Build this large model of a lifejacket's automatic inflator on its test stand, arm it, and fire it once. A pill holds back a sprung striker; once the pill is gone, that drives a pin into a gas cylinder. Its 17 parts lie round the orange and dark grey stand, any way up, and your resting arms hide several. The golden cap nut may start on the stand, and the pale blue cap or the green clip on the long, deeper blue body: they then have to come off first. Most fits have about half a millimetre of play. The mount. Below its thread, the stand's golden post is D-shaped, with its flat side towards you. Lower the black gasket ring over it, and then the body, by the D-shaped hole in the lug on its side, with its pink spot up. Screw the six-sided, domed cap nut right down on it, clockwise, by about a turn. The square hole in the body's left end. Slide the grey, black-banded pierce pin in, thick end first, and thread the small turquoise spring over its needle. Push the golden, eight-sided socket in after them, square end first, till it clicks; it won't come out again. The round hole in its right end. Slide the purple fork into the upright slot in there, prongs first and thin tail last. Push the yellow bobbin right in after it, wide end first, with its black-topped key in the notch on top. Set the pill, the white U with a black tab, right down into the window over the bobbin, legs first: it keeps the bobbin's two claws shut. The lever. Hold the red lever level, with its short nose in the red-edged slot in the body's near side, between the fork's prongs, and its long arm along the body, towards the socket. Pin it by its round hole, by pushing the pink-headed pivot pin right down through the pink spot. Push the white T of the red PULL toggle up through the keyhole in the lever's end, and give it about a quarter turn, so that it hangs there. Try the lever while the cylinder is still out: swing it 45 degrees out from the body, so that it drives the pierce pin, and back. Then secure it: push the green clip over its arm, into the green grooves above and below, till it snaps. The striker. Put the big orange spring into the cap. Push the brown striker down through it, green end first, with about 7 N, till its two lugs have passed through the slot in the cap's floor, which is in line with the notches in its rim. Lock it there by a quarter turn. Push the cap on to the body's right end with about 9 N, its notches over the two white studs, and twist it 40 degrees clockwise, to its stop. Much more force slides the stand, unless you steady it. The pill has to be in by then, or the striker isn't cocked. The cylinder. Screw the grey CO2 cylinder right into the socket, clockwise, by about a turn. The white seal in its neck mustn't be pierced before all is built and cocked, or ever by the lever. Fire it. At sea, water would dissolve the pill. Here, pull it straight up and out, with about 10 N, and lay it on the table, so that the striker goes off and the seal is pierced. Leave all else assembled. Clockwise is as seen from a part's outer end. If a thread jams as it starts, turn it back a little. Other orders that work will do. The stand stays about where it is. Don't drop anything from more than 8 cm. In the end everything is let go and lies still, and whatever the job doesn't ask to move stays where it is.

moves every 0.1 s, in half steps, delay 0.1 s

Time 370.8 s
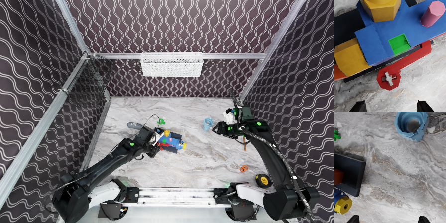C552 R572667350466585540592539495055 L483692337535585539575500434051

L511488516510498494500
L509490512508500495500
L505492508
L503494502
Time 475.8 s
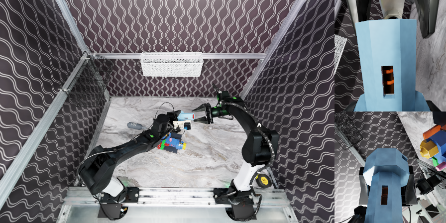C552 R536657366403523493523583449054 L519660370562525574522585453062

R472488500
R473490503505502499500
R474494505505504499500
R477496507506504497500
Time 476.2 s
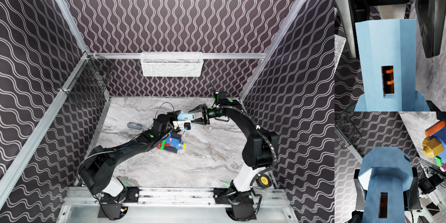C552 R531657365403521492522583448054 L519660370562526574521585453062

R483494509506504497500
R487492511509504496500
R488496509509504496500
R487498506508504495500
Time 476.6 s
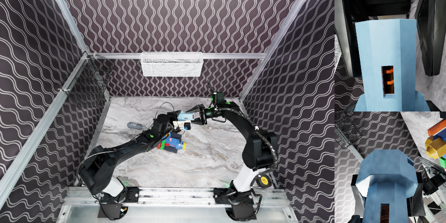C552 R529657365403521492522583448054 L519660370562526574522585453062

R485496505509504496500
R485494505510504494500
R490494506510506494500
R495492509510506494500
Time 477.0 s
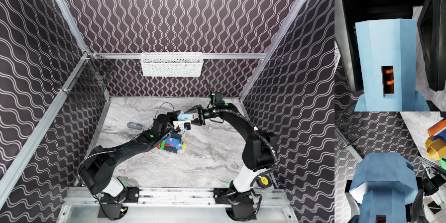C552 R526658364403521491522582448054 L519660370562526574522585453062

R499492509509506496500
R501492510509504496500
R500492507509504496500
R500494507509504496500
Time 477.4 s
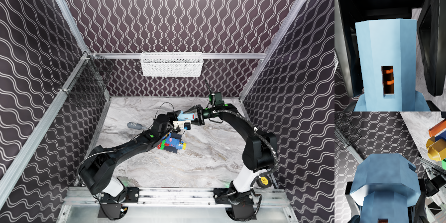C552 R526658365403521492522582448054 L519660370562526574522585453062

R501492505509504496500
R500492504508502498500
R501496503
hold
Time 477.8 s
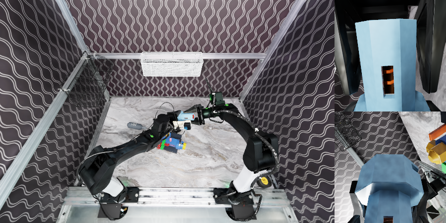C552 R526658365403523494523584450054 L519660370562526574522585453062

hold
hold
R499498502502500501460
R499498502502500501460
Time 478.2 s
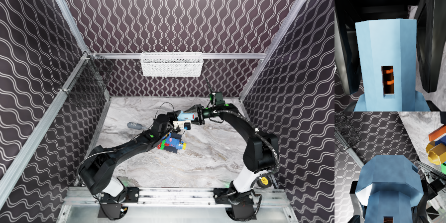C552 R526658365403523494523584450037 L519660370562526574522585453062

R499498502500500500463
R499498502500500500462
R499498502502500501462
hold
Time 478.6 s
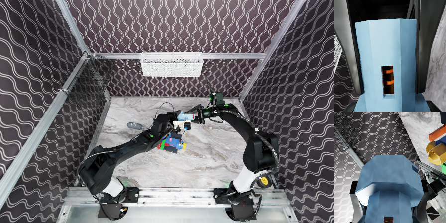C552 R526658365403523494523584450038 L519660370562526574522585453062

L500500500500500500521
L502500501500500500521
L488494481500500500519
L472490460
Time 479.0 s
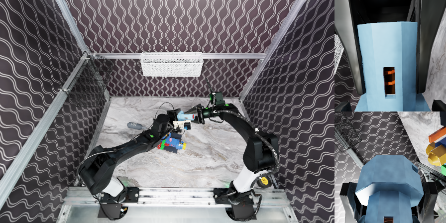C552 R526658366403524495523584451038 L519659370562525574522586453082

L456488444
L452494439
R499498497 L469514458491502507500
R499498497 L485536477488502509500
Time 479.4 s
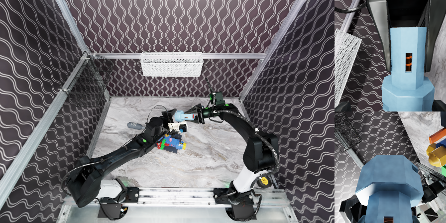C552 R526658366403524495523584451038 L513651363563518576526587458082

R514502504502498501490 L498550492486502512500
R529506510505498499490 L501554494486502512500
R544514512515496497490 L501550494488502512500
R555522514524494495490 L500548496488502512500
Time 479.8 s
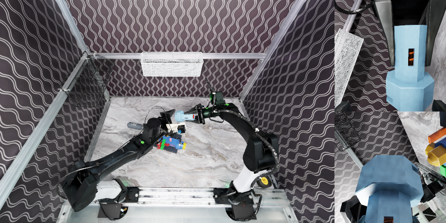C552 R528657367403525496524586455038 L512651362562519576526586457082

R560538505532490493490 L502542497489502510500
R555546493537486492490 L504530498493502508500
R550548483543484490490 L503520499495500504500
R546548481546484490490 L503512499
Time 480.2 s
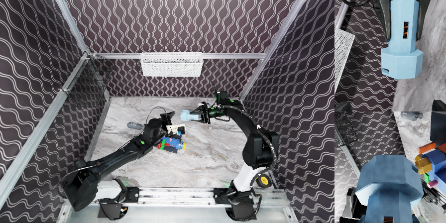C552 R537661368404529497528592474038 L511656361562525575523585453082

R544552480548486489490
R545558475547486488490
R543558470545486487490
R542546469549486487490
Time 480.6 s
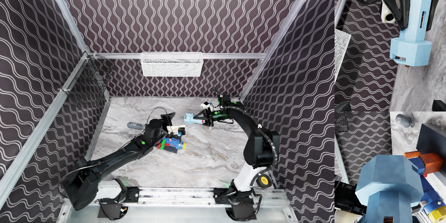C552 R541667367406533498533594495038 L512657361562526574522585452082

R538536467554486487490
R536534466554486487490
R534534469555486489490
R533538471555486489490
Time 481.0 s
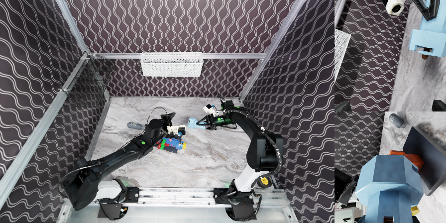C552 R547672362408539501538589524038 L512657361562526574522585452082

R532540470554486487490
R529540471555486486490
R527538470555486486490
R527540470555486489490
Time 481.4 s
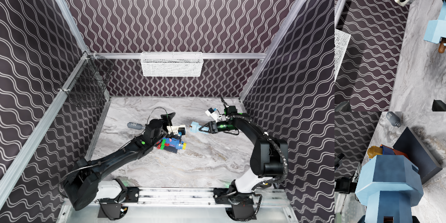C552 R550677357410543505539578549038 L512657361562526574522585452082

R525540469554488487490
R524542470554488487490
R521540468554488487490
R518538469554486487490
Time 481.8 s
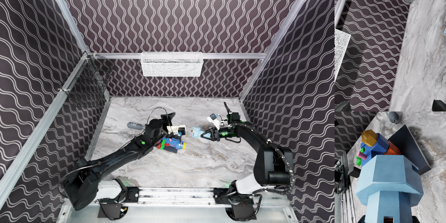C552 R553682351411545511539560570038 L512657361562526574522585452082

R517540468554488487490
R515540467554488487490
R512542463554488487490
R510540464554488487490
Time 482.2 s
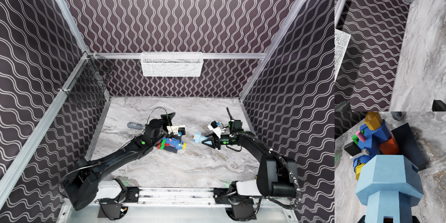C552 R554687345412545517536537586038 L512657361562526574522585452082

R502540462554488487490
R496538460551488488490
R496528475536492491490
R491520481527494493490
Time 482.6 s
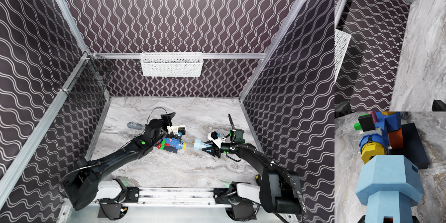C552 R553691338413544523533515593038 L512657361562525574522585452082

R487518483520496493490
R485522477515496495490
R485520482508500495490
R486516492502502497490
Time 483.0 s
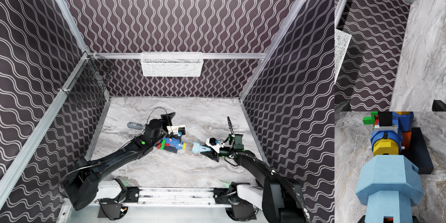C552 R551692334413543525528501596038 L512657361562525574522585453082

R485514494
R492514498
R493514500496506500490
R492514505494506499490
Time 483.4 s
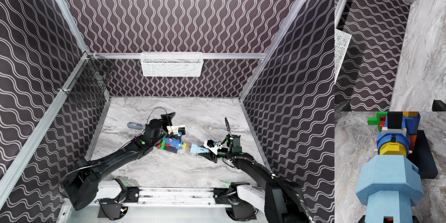C552 R548692333413543526527498596038 L512657361562525574522585453082

R488514505494506499490
R492514505494506499490
R500516504494506499490
R505516503492506498490
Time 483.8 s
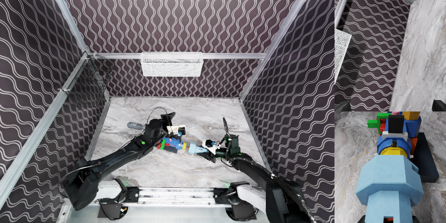C552 R546692334413542526527497596038 L512657361562525574522585453082

R504518500492504498490
R504518500492504498490
R504518500492504498490
R504516500492504498490
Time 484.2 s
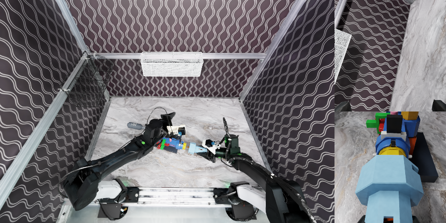C552 R546693334413543526528498596038 L512657361562525574522585453082

R503512499495504497490
R503506499
hold
hold
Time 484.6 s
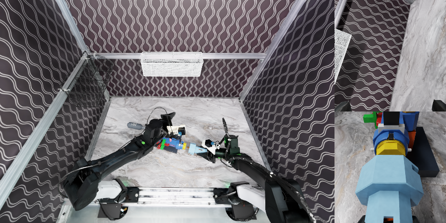C552 R546694334414544527530500596038 L512657361562525574522585453082

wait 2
R497500501
R495500501501498503490
R492500505
R490502506
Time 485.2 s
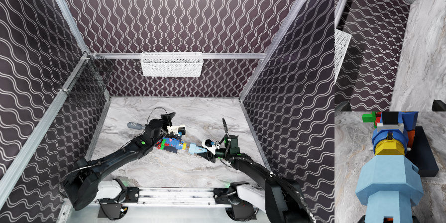C552 R546694334414544527530500595038 L512657361562525574522585453082

R491500504
R494498503
R496498502
hold
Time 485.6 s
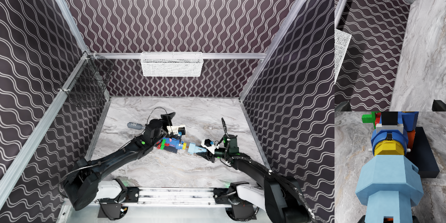C552 R546694335414544526530500596038 L512657361562525574522585453082

hold
hold
hold
hold
